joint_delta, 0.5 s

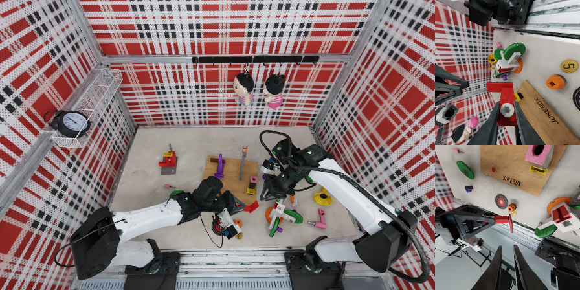R joints 28 78 76 -81 -29 22, 173 -118 221, -15 47 -87, 9 -87 -49, 20. L joints -54 74 39 -1 24 101, 159 -32 162, 9 -84 -54, -18 52 -84, 23. Camera -126 56 880, 64 0 -77, -1 -100 0

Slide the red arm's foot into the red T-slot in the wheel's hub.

R500500500500500500499 L499490502526516501477
